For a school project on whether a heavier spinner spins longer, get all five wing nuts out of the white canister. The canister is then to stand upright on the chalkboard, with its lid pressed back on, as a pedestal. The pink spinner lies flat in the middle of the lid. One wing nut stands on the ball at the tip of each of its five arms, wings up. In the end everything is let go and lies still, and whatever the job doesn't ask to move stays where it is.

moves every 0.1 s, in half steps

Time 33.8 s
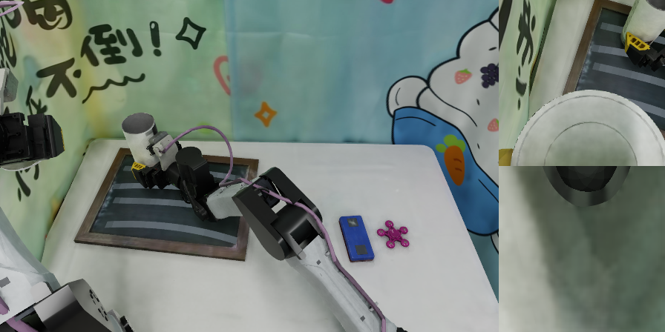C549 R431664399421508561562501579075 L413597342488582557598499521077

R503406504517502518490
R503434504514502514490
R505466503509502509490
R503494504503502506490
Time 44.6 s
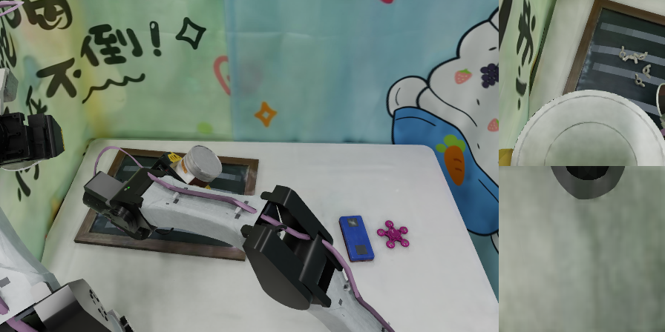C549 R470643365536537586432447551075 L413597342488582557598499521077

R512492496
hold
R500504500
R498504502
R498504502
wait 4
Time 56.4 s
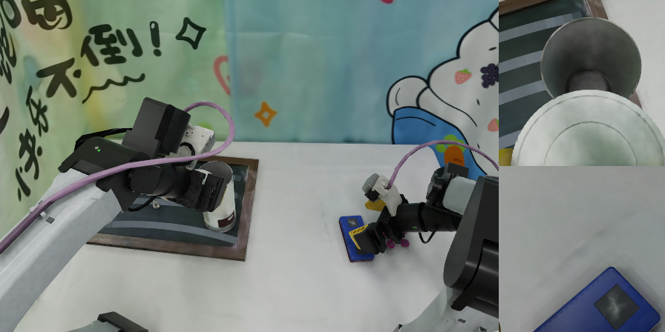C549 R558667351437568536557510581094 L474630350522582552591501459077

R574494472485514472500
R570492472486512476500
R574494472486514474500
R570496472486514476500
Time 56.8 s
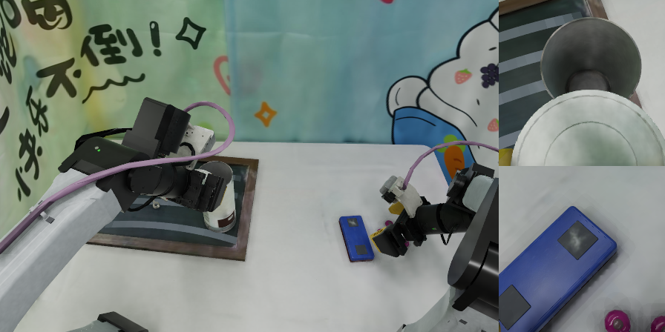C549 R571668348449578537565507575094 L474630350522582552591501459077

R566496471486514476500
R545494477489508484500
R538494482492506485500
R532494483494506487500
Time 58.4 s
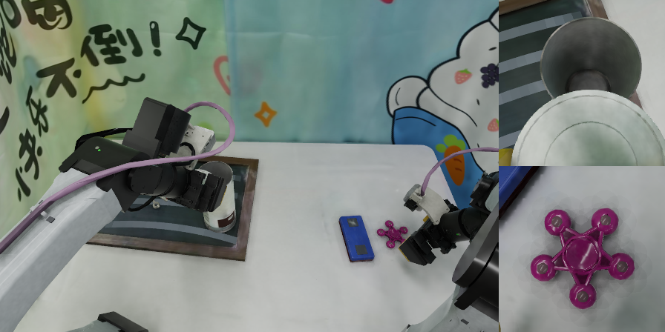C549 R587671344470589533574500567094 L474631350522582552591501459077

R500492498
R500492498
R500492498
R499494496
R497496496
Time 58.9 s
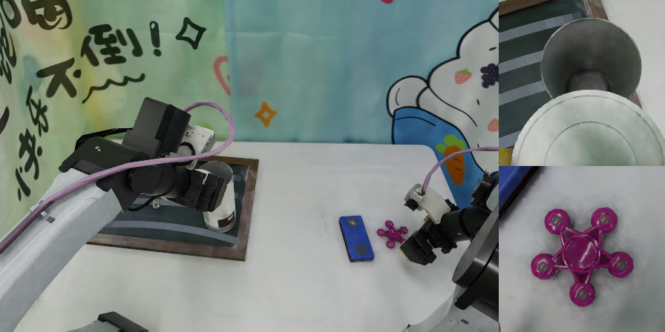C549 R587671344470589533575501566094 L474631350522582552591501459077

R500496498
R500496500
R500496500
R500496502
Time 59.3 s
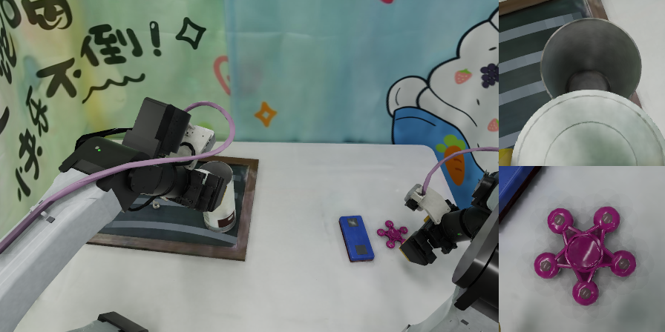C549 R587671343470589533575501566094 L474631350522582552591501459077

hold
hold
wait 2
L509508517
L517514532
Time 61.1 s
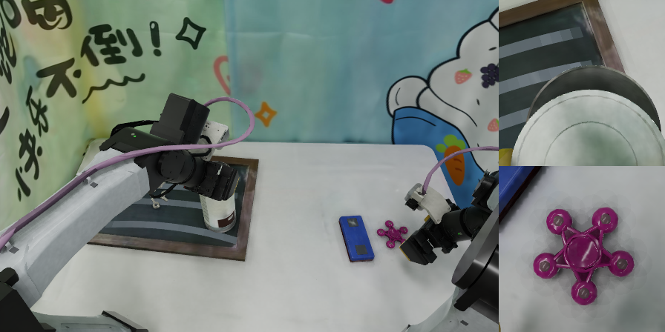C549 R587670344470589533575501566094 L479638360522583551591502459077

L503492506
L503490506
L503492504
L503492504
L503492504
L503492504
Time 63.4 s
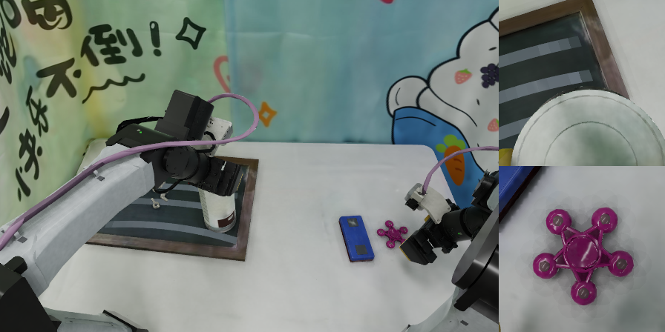C549 R587670344470589533575501566094 L481637363523582552591501459077

L498510502
L498514500
L498516498
L498520498
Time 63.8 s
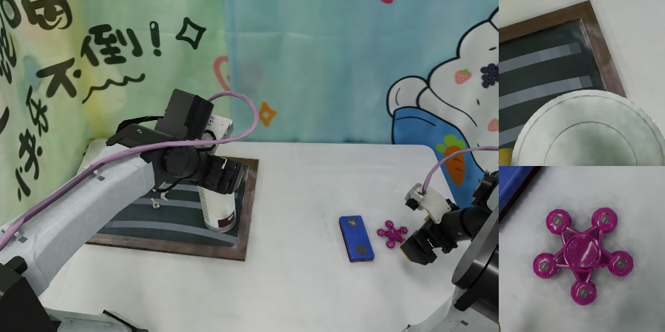C549 R587670344470589533575501566094 L482637364523581554591501459077

L497524496
L497526496
L492530489491500506490
L489534484487500506490
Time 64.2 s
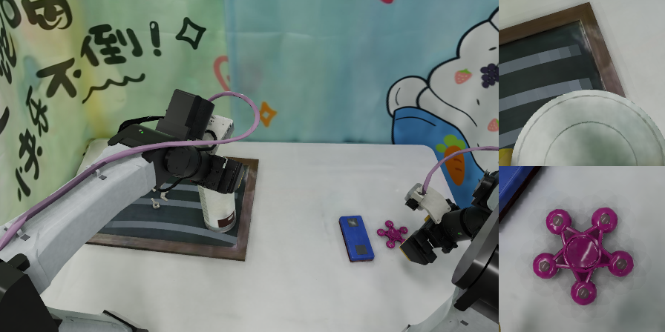C549 R587670344470589533575501566094 L482637364523581554591501459077

L489538480485500508490
L486540476483500509490
L486538476483500509490
L486538476483500509490
L486538476483500509490
L486538476483500509490
L486538476483500509490
L486536476485500508490
L482550466478500512490
L477566457470500515490
L473578448462500518490
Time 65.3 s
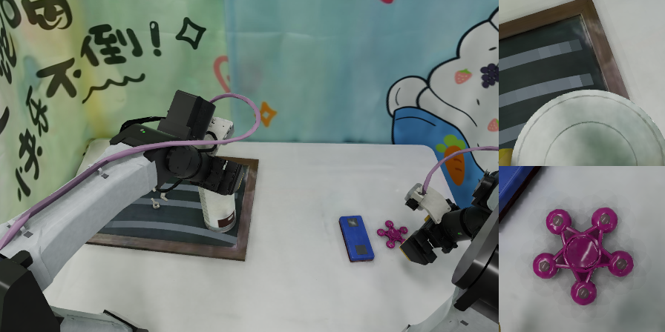C549 R587670344470589533575501566094 L482639364522583552591501459077

L470590438457500521490
L470582440460500519490
L470578440462500518490
L478554455474500512490
L485532472485500507490
L491518481492500503490
L494506491498500500490
L494508491
L494508491
L494508491
L494508491
L494508491
L496508490
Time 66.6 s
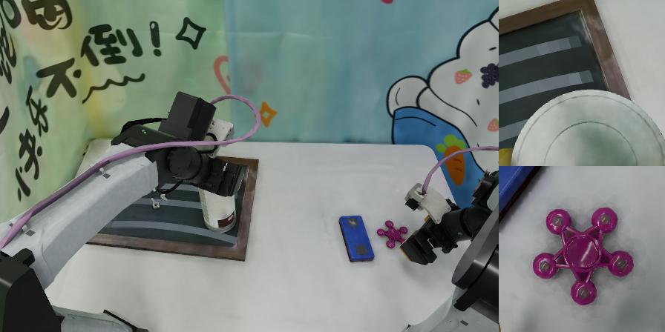C549 R587670344470589533575501566094 L481639364522583552591501459077

L496508490
L497508492
L497508492
L497508492
L497508492
L497508492
L497508494
L497508494
L497508494
L497508494
L497508494
L497508494
L500500502500500502506
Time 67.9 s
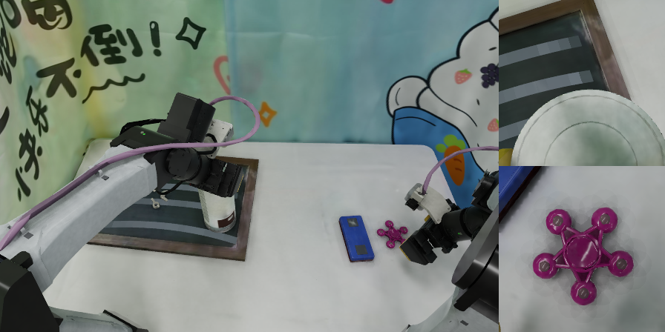C549 R587670344470589533575501566094 L481639363522582552591501459077

L504492510504500499500
L504492510504500499518
L504492510504500499517
L506488513506500497511
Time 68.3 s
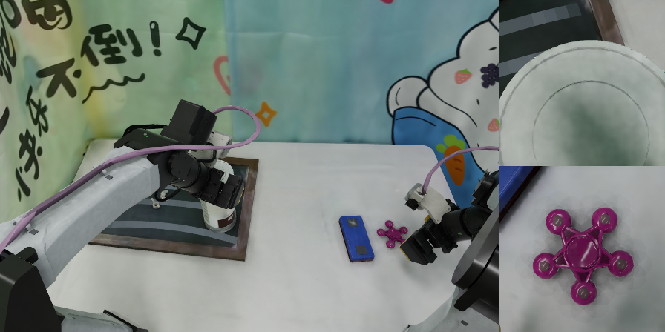C549 R587670344470589533575501566094 L479645359518589543591502459094

L518456538521500491500
L524440549530500485500
L527438554532500485500
L521412543532500485500
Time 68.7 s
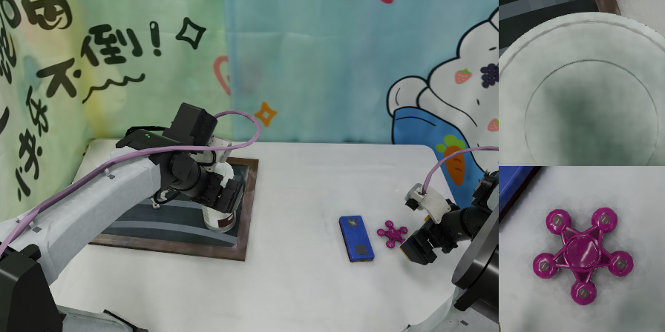C549 R587670344470589533575501566094 L479646358517589542591502459094

L515388530530500485500
L483400531526492488500
L448432531517484491500
L448468527509486494500
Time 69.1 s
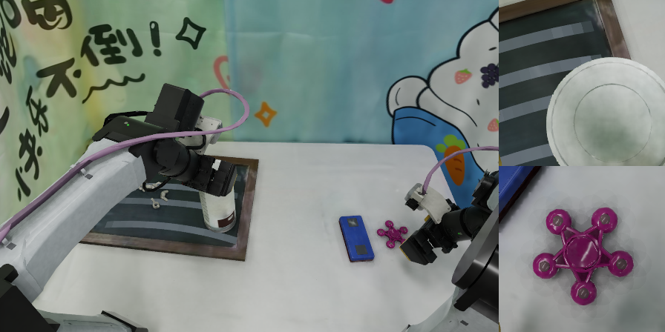C549 R587670344470589533575501566094 L476635360518585549593502462094

L445490533508486497495
L450496539509486494495
L445500545509484494492
L437512549510482496492
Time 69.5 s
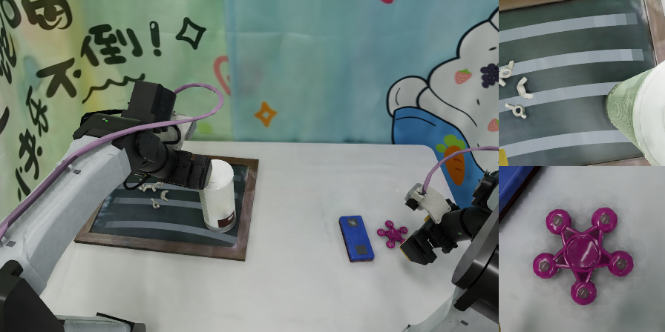C549 R587670344470589533575501566094 L463637363511587549597502476085

L439524550508484497492
L441528550510484496492
R493514505 L442528554510484496492
R485526510 L442528556512482496492
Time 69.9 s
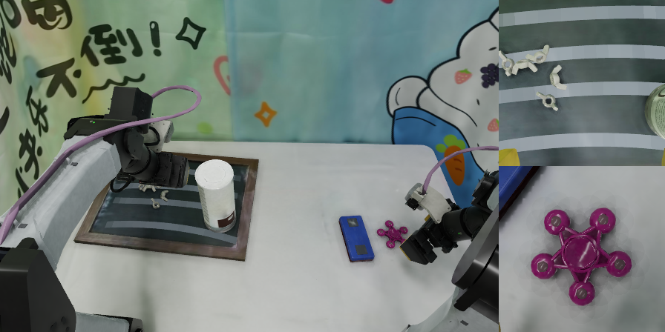C549 R587670344471589534575500566094 L451643367504589546599502488073

R480538511500498502500 L445528560513484496492
R471550511 L445536558512482498492
R473556510 L445540558514482498492
R476552512 L446540557514482498492
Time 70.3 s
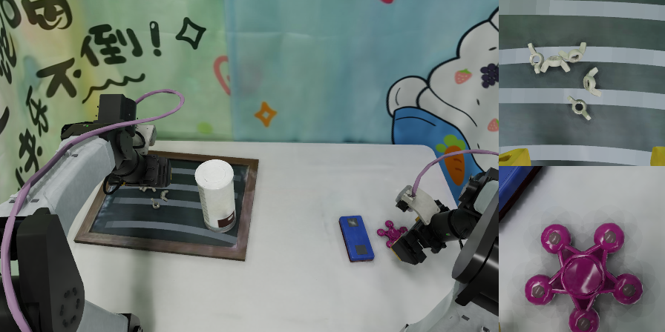C549 R584676347470589534574500567094 L441652370499590543600502499061

R482544511 L446546555514480500492
R485536508 L450548555514478500492
R487532506 L454548552514478502492
R488526500 L463530548516482501492
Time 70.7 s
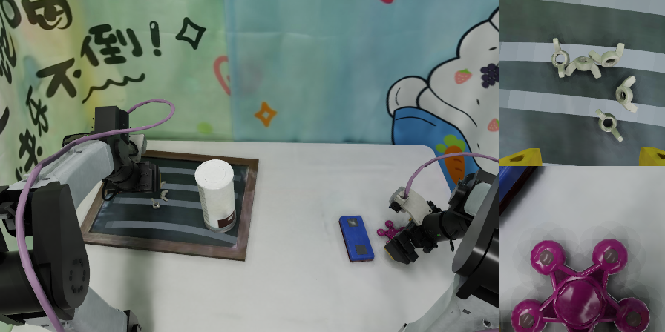C549 R583680349470589535574499567094 L434662373496591541600501508049

R489522496 L471524545516484501492
R491518491 L476520542516484501492
R490518489 L479526536514484502492
R488518490494500503500 L481526531512486502492
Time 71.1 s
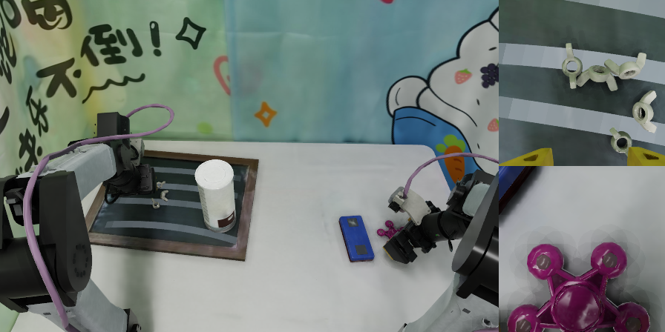C549 R583680349470589535575499567094 L432667375493591541599501514037

R488518490494500503500 L480520530515486504492
R491514491 L483512531515488504492
R495508495 L483510531515488504492
R499504496 L485510531514490502492
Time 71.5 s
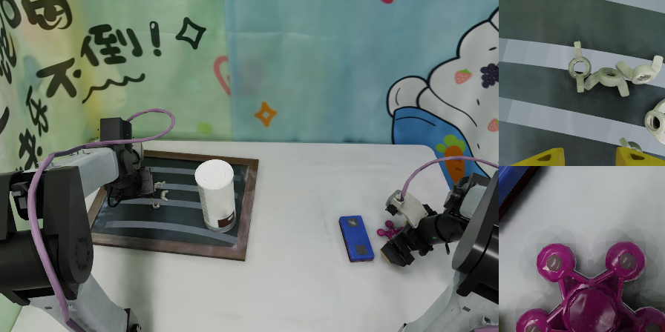C549 R581682348469589533575501567094 L431670376491591541598502517025

L484512529512490502492
L486510527512490502492
L486504527512492502494
L488500524512494502500
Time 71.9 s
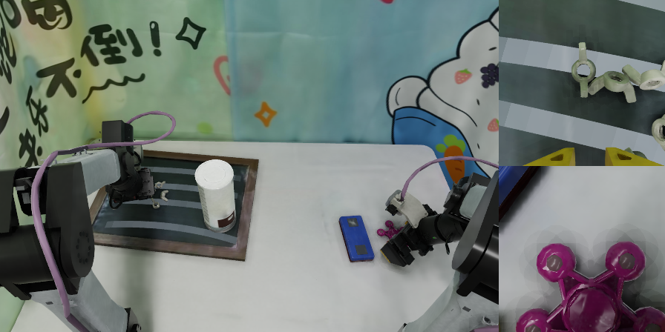C549 R581682348469589533575501567094 L431672376490591540598502520015

L488496524512494502500
L489498522512496502500
L489498522512496502500
L489498522512496502500
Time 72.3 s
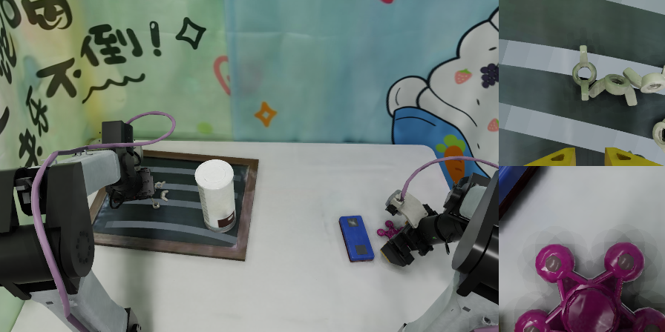C549 R581682348469589534575501567094 L430672377490590541598502520015

L491496520511496502500
L493494517508496501500
L496494513506498501500
L497498507
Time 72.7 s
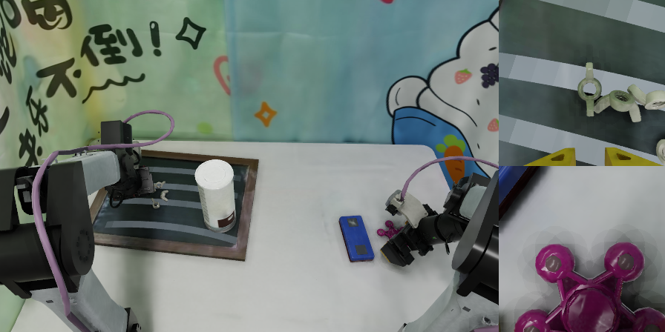C549 R581682348469589534575501567094 L429672379488589545598502522015

hold
hold
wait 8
R500504498
R500504498498500500495
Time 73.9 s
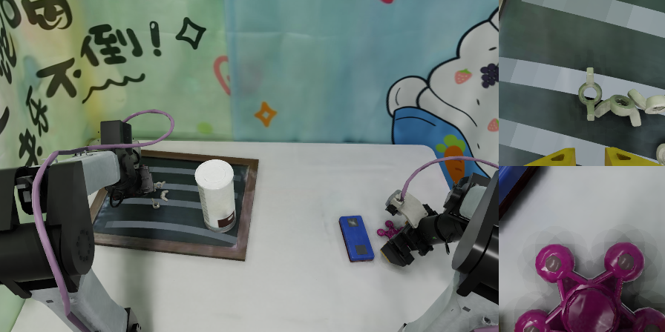C549 R581682348469589534575501567094 L429672380488588545597502522015

R500504498498500500495
R500504498498500498490
R502504498498500498490
R502504498498500498490
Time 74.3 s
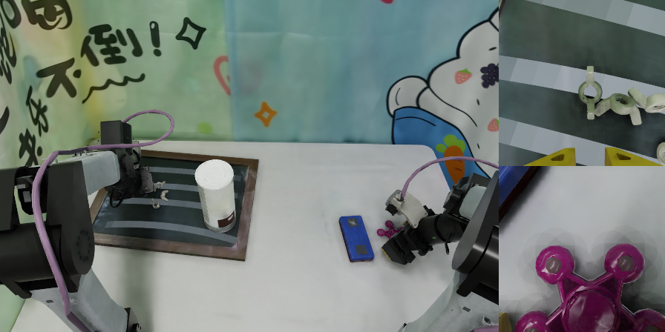C549 R581682348469589534575501566081 L429672379488588545597502522015

R502504498498500498490
R502504498498500498490
R502504498498500498490
R502504498498500498490
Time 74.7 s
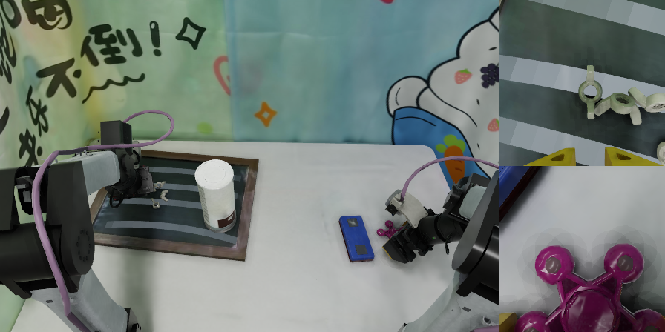C549 R581682348469589534575501566074 L429672379488589545597502522015

R502504498498500498495
R502504498498500498495
R502490498498500498495
R502476498498500498505
R484448499
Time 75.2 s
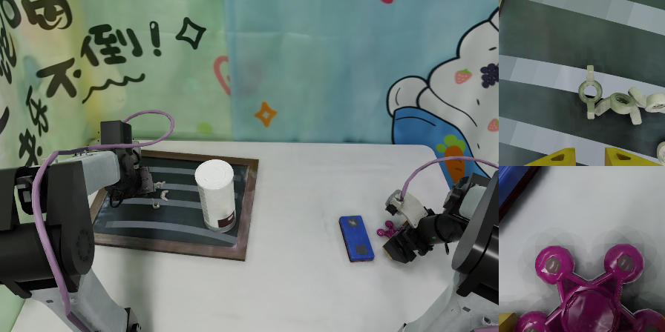C549 R581682348469589533575501566074 L429672379488589545597502522015

R465420498
R433396501
R415380512510502500500
R401380516511504502500
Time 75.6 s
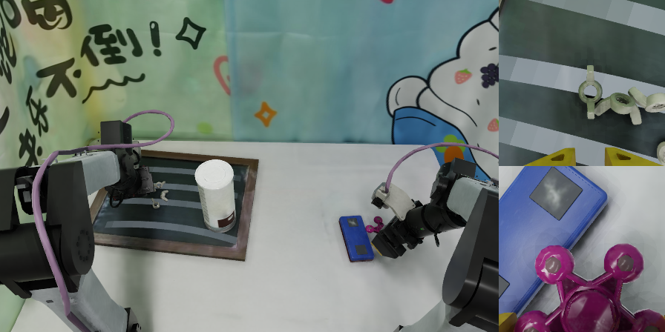C549 R570672347471591529572501569074 L429672379488589545597502522015

R395390513509506505500
R405404511507508507500
R415410514507510507500
R428414516509512507500
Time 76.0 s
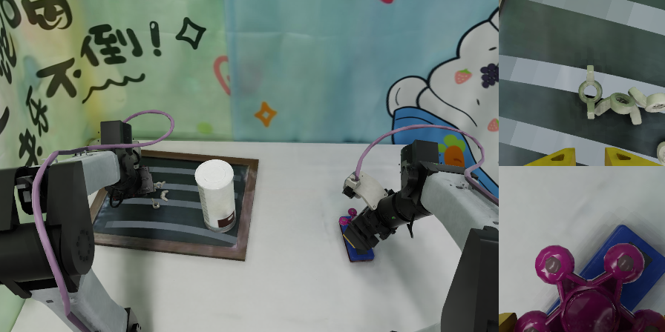C549 R554663346470592527571503570074 L429672379488589545597502522015

R428414520511512506500
R424414518513510506500
R424414518513510506500
R422412519513510508500
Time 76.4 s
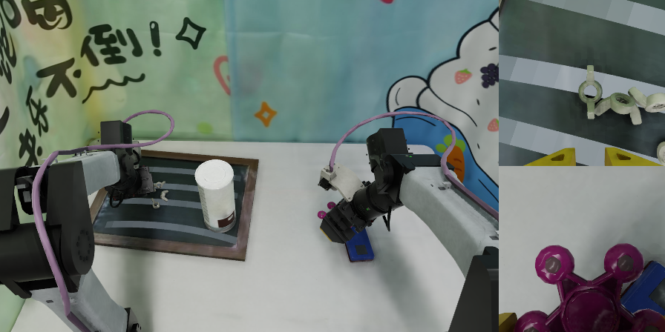C549 R541656346471592526572503570074 L429672379488589545597502522015

R422412519513510508500
R424412518515510508500
R422412517515510508500
R422412517514510510500
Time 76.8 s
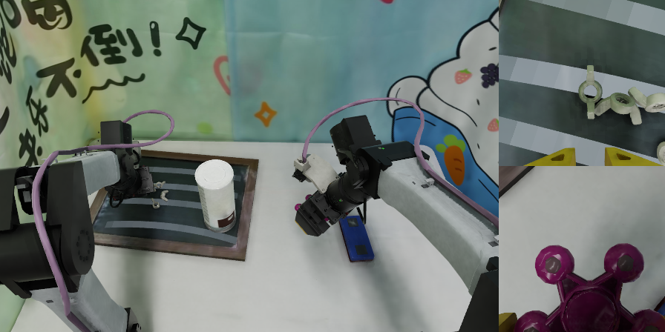C549 R529650346472592527572502569074 L429672379488589545597502522015

R420414517514510510500
R420418517512508510500
R417426515508508509500
R419428515508508511500
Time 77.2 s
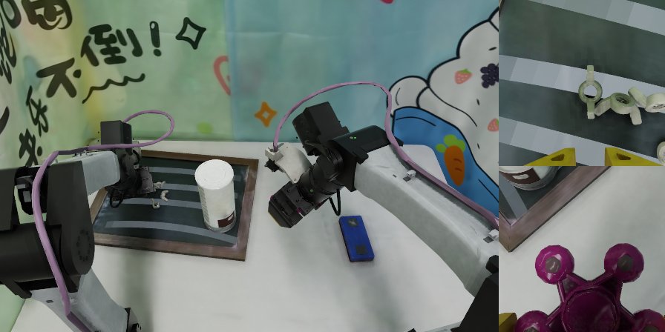C549 R516643347473592528572500569074 L429672379488589545597502522015

R417426515508508511500
R419424513510508511500
R421426513510508511500
R443436511510508511500
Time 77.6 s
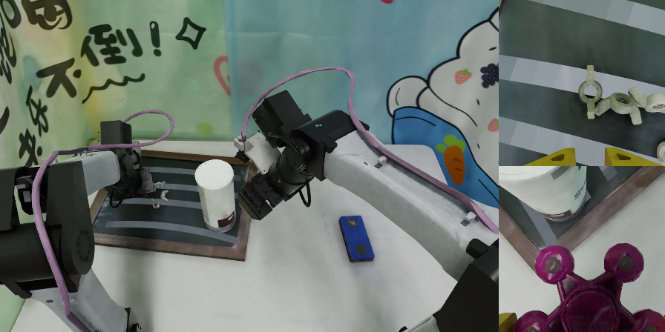C549 R503637347473592529573499569074 L429672379488589545597502522015

R455442509508508511500
R459444511508506511500
R455442511508504513500
R457442511508502513500
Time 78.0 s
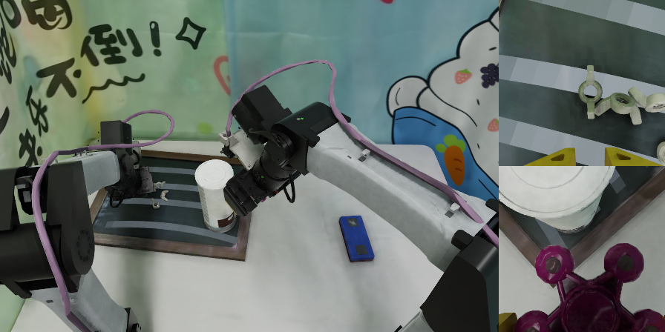C549 R498635347474592529574499567074 L429672379488589545597502522015

R465446508508502513500
R469448509508502513500
R471450507508502513500
R469450509508502513500
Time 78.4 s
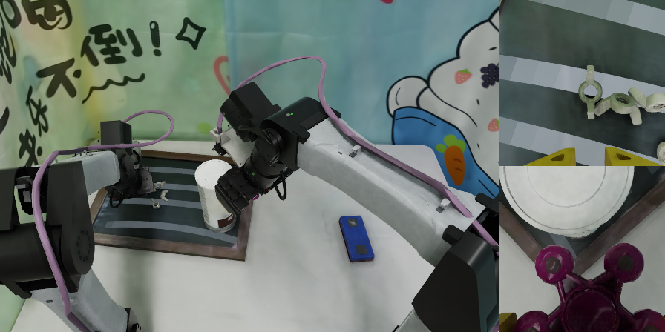C549 R495633347475592529574499567074 L429672379488589545597502522015

R469450509510502513500
R471450509510500515500
R477452510508500515500
R481454509508500515500
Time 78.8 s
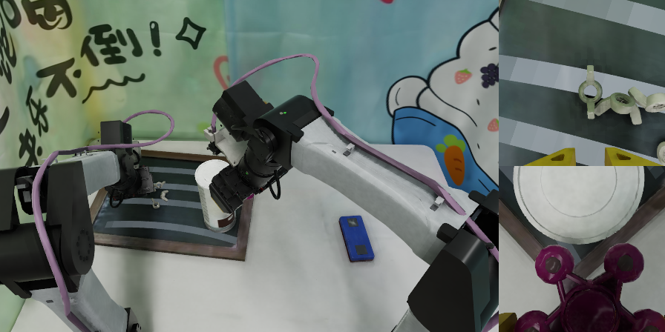C549 R493633347475592529574499567074 L429672379488589545597502522015

R484454511508500515500
R485456508508500513500
R483456509508500513500
R483456509510500515500
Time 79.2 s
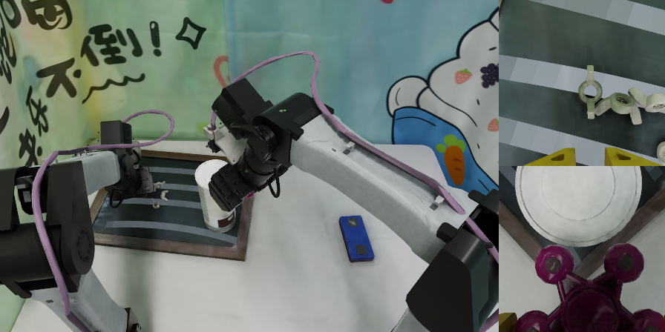C549 R492631348474592530575499566074 L429672379488589545597502522015

R485462508508500513500
R490474504506500509500
R492478503505500507500
R494484501505498505500
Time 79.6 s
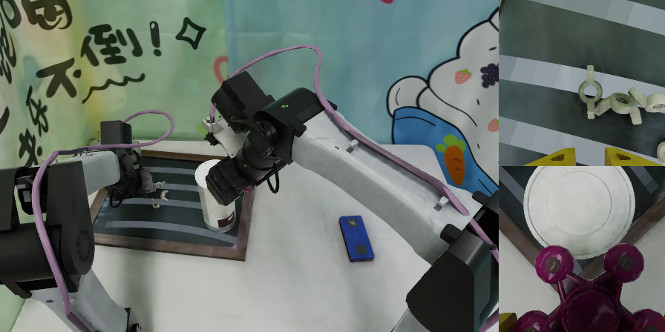C549 R491629349472590532575500566074 L429672379488589545597502522015

R496490499
R498490498
R500492498
R502494498
